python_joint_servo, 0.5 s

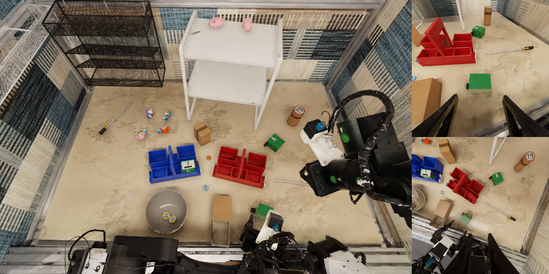R joints 16 56 74 -81 -2 -4, 189 -245 261, 40 15 -90, 34 -94 0, 28. L joints -95 126 82 -22 -57 -61, 100 -168 71, 81 -30 -51, -35 -94 0, 72. Camera -2 0 744, 52 1 -86, 0 -100 -1
right.servo_j([0.278, 0.983, 1.284, -1.419, -0.039, -0.064])
right.gripper.move(0.028)
left.servo_j([-1.661, 2.191, 1.438, -0.387, -0.995, -1.065])
left.gripper.move(0.072)

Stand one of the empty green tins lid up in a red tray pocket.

right.servo_j([0.278, 0.984, 1.285, -1.419, -0.039, -0.064])
left.servo_j([-1.602, 2.240, 1.425, -0.214, -0.976, -0.962])
